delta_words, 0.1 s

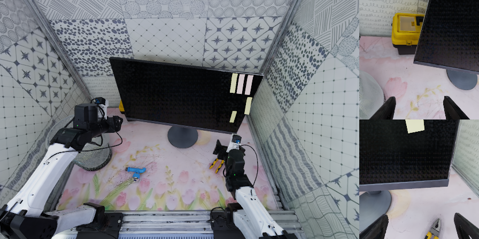R 231 713 421, 11 29 95, 98 12 -15, 88. L -314 576 465, 13 62 77, 99 -14 -5, 61. Camera 888, -1 77 63, 100 2 0

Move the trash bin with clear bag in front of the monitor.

L left 42 up 5 near 23 tipnear 16 ccw 3 tipleft 5 close 6
